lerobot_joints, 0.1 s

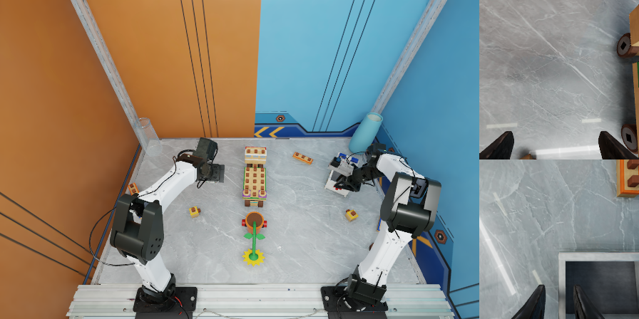R joints -18 116 87 -54 -30 -78, 411 -352 74, 27 44 -86, 88 -48 2, 29. L joints -20 99 78 -39 -7 -14, 413 184 136, 51 -4 -86, -7 -100 1, 85. Camera -135 58 871, 65 1 -76, 0 -100 -1
{"right_j1.pos": -18.4, "right_j2.pos": 115.6, "right_j3.pos": 86.5, "right_j4.pos": -53.7, "right_j5.pos": -30.5, "right_j6.pos": -77.7, "right_grip.pos": 31, "left_j1.pos": -19.6, "left_j2.pos": 98.9, "left_j3.pos": 77.7, "left_j4.pos": -39.1, "left_j5.pos": -7.4, "left_j6.pos": -13.6, "left_grip.pos": 90}

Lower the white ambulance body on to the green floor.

{"right_j1.pos": -18.6, "right_j2.pos": 117.5, "right_j3.pos": 86.5, "right_j4.pos": -53.2, "right_j5.pos": -30.4, "right_j6.pos": -77.4, "right_grip.pos": 32, "left_j1.pos": -19.6, "left_j2.pos": 98.9, "left_j3.pos": 77.7, "left_j4.pos": -39.1, "left_j5.pos": -7.4, "left_j6.pos": -13.6, "left_grip.pos": 90}
